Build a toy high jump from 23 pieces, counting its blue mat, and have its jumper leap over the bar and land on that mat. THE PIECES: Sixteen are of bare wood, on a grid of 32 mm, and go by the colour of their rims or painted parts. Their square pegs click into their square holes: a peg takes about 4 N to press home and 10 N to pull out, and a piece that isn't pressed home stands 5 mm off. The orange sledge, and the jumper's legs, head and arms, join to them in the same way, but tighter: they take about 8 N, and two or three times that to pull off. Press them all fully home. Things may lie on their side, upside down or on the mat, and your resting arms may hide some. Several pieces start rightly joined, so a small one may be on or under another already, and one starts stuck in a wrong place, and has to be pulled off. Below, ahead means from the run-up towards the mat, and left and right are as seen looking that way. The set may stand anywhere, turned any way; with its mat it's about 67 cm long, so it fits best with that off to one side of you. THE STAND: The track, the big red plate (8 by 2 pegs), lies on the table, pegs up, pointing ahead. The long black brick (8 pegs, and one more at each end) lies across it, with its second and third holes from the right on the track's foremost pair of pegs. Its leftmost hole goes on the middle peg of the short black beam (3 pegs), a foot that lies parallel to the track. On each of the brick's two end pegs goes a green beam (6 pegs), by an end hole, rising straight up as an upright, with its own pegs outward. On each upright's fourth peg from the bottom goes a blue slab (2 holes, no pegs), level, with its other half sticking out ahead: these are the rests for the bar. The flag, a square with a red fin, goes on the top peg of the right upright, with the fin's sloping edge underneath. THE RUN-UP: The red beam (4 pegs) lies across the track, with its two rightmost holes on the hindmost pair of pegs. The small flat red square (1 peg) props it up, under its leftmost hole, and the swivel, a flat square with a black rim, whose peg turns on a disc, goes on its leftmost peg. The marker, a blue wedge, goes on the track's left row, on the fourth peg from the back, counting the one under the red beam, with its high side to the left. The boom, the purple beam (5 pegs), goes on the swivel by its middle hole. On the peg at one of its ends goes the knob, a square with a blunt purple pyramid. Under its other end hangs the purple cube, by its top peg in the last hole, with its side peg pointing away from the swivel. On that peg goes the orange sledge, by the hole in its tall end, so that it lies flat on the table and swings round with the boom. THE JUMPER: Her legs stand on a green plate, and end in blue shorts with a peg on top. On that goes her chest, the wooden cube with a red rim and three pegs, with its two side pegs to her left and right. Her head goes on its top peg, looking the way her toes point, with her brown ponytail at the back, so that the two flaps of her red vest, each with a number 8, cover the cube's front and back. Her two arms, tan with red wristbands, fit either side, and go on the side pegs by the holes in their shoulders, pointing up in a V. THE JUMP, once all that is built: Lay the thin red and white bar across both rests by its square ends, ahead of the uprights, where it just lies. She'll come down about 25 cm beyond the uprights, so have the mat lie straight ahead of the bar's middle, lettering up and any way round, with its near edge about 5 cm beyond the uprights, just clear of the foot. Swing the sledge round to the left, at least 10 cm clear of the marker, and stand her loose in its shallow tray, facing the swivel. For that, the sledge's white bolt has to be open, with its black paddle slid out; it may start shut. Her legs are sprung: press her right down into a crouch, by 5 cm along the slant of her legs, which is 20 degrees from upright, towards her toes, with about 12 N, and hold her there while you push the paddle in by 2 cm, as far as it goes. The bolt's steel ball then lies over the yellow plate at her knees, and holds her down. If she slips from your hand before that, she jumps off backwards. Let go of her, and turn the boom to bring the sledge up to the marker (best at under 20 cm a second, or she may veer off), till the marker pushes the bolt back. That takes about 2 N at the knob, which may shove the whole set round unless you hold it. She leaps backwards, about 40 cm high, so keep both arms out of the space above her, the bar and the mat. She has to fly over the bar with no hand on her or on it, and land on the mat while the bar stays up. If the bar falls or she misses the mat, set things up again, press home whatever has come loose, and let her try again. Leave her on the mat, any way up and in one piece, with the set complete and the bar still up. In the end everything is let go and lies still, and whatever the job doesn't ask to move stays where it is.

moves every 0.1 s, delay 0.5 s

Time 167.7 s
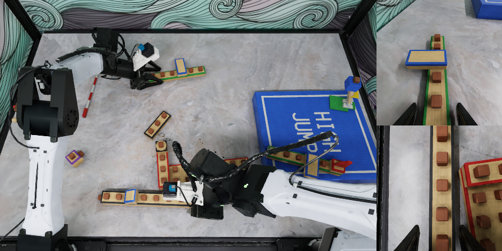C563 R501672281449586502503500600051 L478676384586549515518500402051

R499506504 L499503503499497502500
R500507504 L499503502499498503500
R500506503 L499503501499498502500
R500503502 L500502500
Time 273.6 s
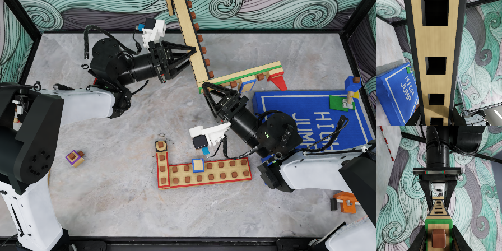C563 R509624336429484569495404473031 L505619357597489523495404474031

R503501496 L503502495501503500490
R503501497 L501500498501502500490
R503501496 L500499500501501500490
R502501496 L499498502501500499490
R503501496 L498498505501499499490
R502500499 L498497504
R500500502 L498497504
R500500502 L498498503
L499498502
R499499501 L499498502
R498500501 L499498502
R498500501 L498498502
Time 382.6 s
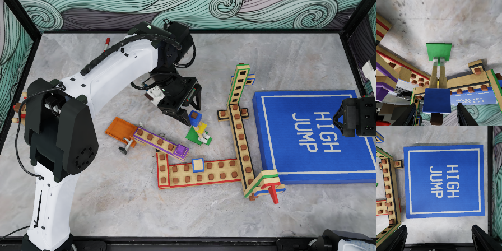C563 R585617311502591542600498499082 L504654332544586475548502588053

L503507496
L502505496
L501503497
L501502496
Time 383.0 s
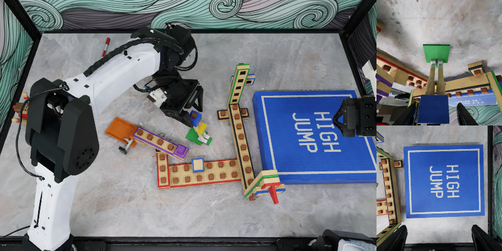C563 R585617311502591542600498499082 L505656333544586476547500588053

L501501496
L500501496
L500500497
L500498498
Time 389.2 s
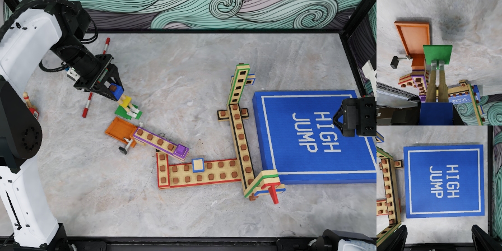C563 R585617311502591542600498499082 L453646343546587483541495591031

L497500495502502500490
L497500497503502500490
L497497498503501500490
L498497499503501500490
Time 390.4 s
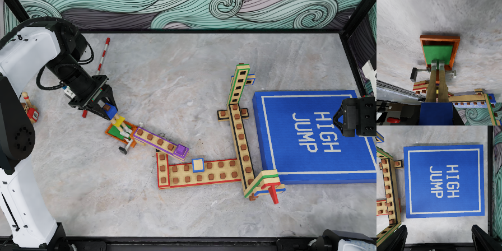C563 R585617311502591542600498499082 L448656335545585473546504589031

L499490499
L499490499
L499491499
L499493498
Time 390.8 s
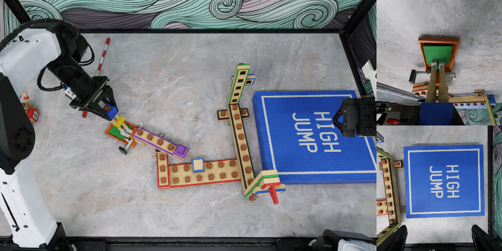C563 R585617311502591542600498499082 L448657335545585474546503589030

L499496498
L499499498
hold
hold
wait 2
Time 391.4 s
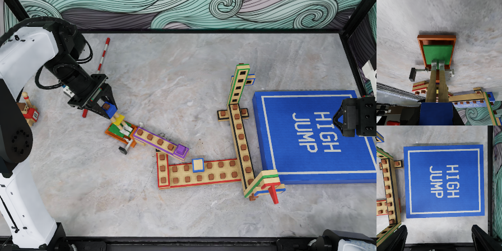C563 R585617311502591542600498499082 L448654335545586476546500589030

hold
hold
L500503501
L499505501501499500490
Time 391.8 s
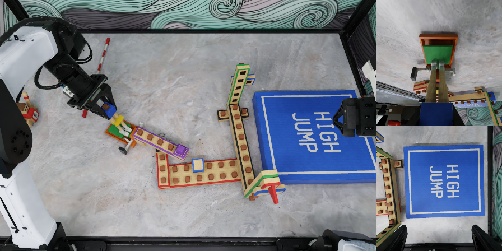C563 R585617311502591542600498499082 L448654335545586476546501589030

L499506501
L499508501
L500507502
L500507502
L500507502
L500507502
L500505502
L500504501
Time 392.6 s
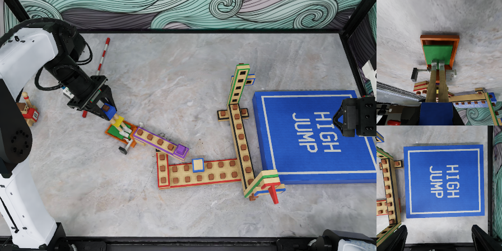C563 R585617311502591542600498499082 L448655335545586475546501589030

L500504501
L500504501
L500503501
L500502501
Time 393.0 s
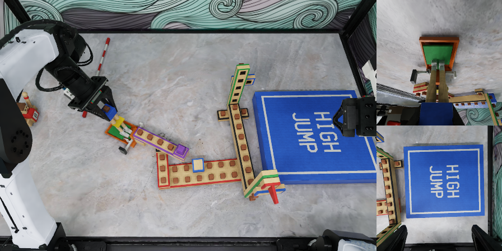C563 R585617311502591542600498499082 L448656335545586476546501589030

hold
hold
hold
hold
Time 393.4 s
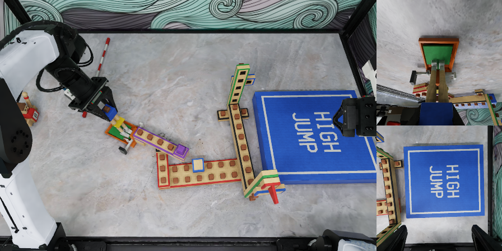C563 R585617311502591542600498499082 L448657335545586476546500589030

L500499500500500500522
L500499500500500500522
L500499500500500500517
hold
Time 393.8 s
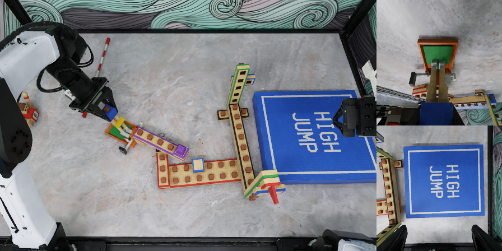C563 R585617311502591542600498499082 L448657335545586476546500589030

hold
hold
L498496501
L497493501
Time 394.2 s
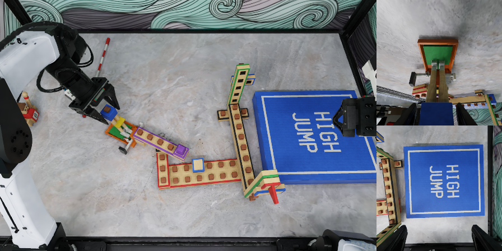C563 R585617311502591542600498499082 L448657335545586476546500589051

L493485503
L490478506
L487476507501503501500
L485480506501506501500
L485493504503511503500
L486504505504515505500
L486516507506519507500
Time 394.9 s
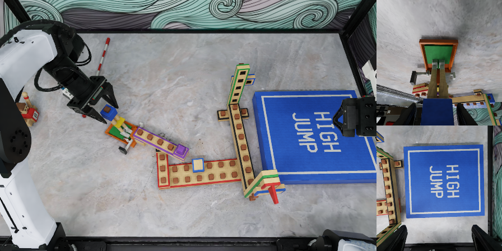C563 R585617311502591542600498499082 L447655336546586477545500589052

L486521512509521508500
L486524516511523509500
L486525520513524509500
L486527522514525509500
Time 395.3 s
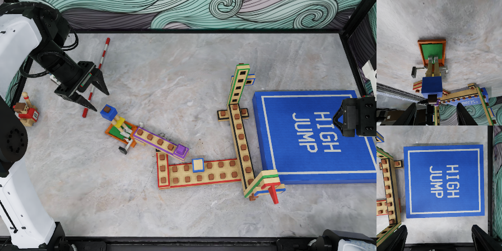C563 R585617311502591542600498499082 L442647340544588483548494588052

L485528523514525510500
L485529523513526510500
L486528524513526510500
L485528526513526510475
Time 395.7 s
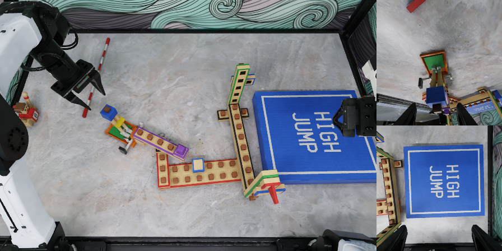C563 R585617311502591542600498499082 L438649342535592485562489578052

L486529526513526510475
L486529528513526511486
L486528529514526511500
L485527531514526511500
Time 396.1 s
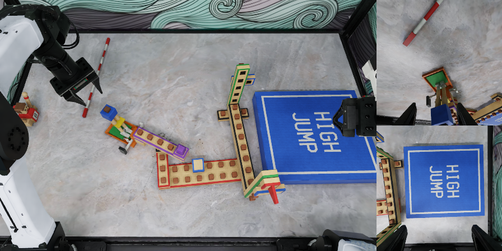C563 R585617311502591542600498499082 L434653348525597492578485561052

L485526532514526511500
L485524532513525511500
L485523531512523510500
L487522526510519509500
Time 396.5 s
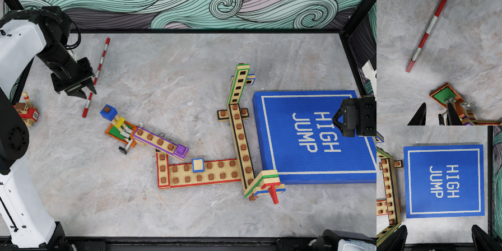C563 R585617311502591542600498499082 L430657353516599501590485541027

L489521523509517508500
L491519520507514507500
L492518519506513506500
L493517518506511505500
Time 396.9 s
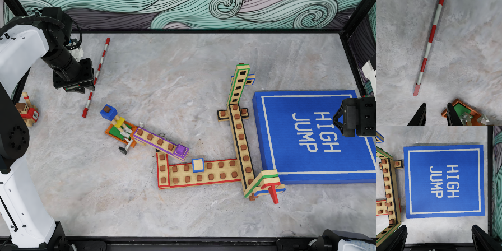C563 R585617311502591542600498499082 L427661360509599511598489518027

L494518516504510504500
L494518515504509504500
L494518515504509505500
L495516513504507504500
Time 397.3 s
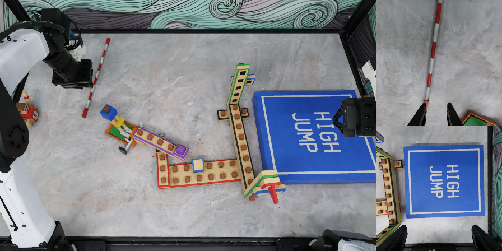C563 R585617311502591542600498499082 L424663365505598519600494504027

L497515510502506503500
L498515508501504502500
L498514507501503502500
L498514507501503502500
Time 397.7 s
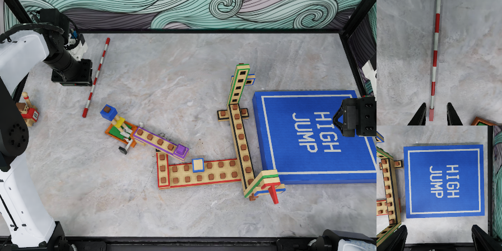C563 R585617311502591542600498499082 L422664367504597523600497496027

L498514507
L499512505
L499508503
L499502502
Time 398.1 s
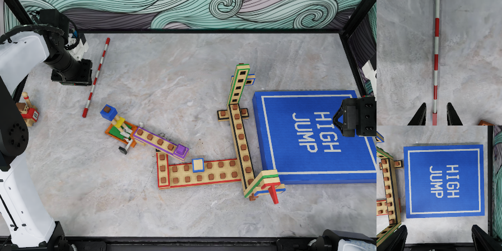C563 R585617311502591542600498499082 L422664369503597524600498493027

hold
hold
hold
hold
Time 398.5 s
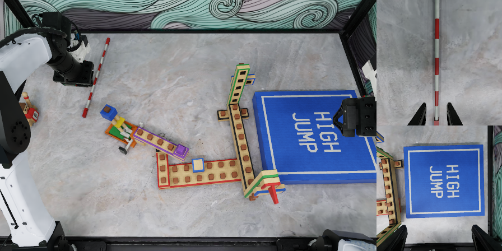C563 R585617311502591542600498499082 L422668370503597525600500491027

L500506501
L500512503499499499500
L500518505
L500521505
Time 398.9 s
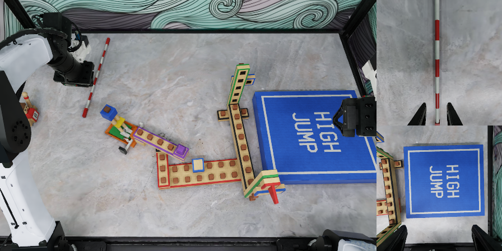C563 R585617311502591542600498499082 L421668370502597525599500490027

L501515505
L501510505
L502507505
L502509504
L502510502
L502511502
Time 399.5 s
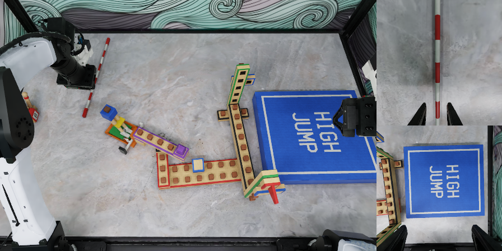C563 R585617311502591542600498499082 L421673371502597523599500490027

L502510502
L502509502
L502506501
L502504500
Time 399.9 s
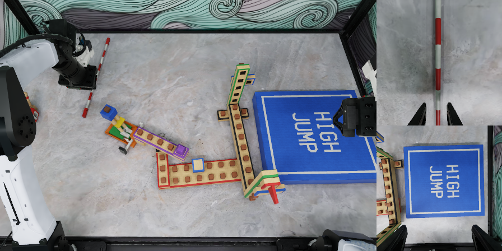C563 R585617311502591542600498499082 L421675373502597525600500490027

L502503500
L502503499
L502503499
L502502499
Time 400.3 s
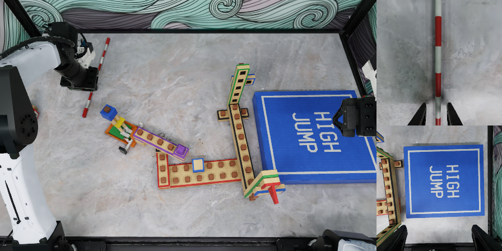C563 R585617311502591542600498499082 L421678373502597525600500490027

L502501500
L502501500
L502501500
hold
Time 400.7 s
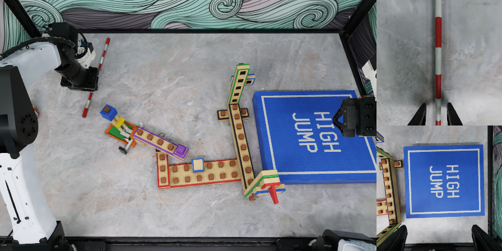C563 R585617311502591542600498499082 L421678373502597525600500490027

L502501500
hold
L501501500500500500473
L500501500500500500473
L499501499500500501490
L499501499500500501495
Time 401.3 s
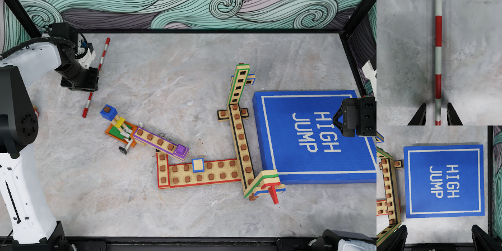C563 R585617311502591542600498499082 L421678373502597525600500491027

L499501499500500501495
L498501499500500501495
L498501499
hold
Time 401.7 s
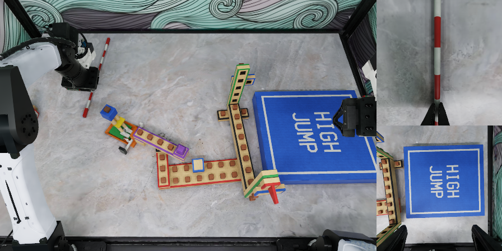C563 R585617311502591542600498499082 L422678373503597525600499491006

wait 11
L499497499
L499494499
L499483499
L499473498
L500457495500500498495
L502441493501500495495
L507423488502500490495
L507430492504500491495
L511422490506499487495
L518421484506499484495
L526415478505499480495
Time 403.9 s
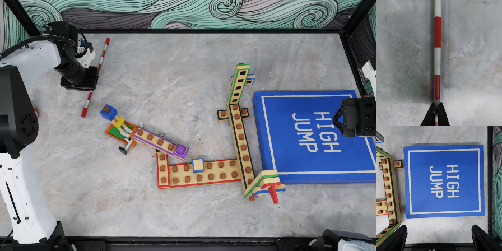C563 R585617311502591542600498499082 L421677372503597522600499491006

L523428484506499484495
L532429483507499482495
L541433480506498480495
L549440479505498479495
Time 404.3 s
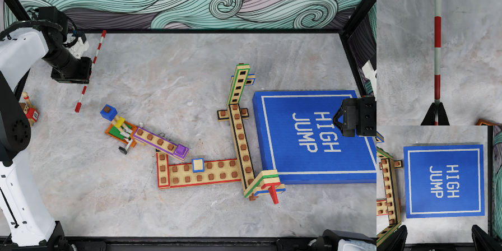C563 R585617311502591542600498499082 L423663369508597522599494491006

L554444479506499480495
L556452480506499480495
L541463485504499484495
L539466490505499484495
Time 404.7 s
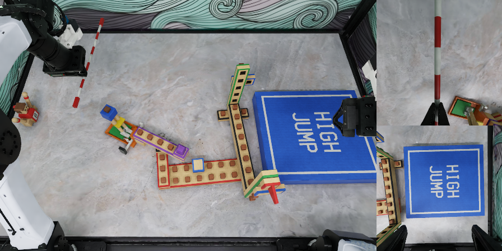C563 R585617311502591542600498499082 L428648364520595524598481494006

L542467492507499484495
L550466489507499483495
L542464492508500485495
L543462495509500484495
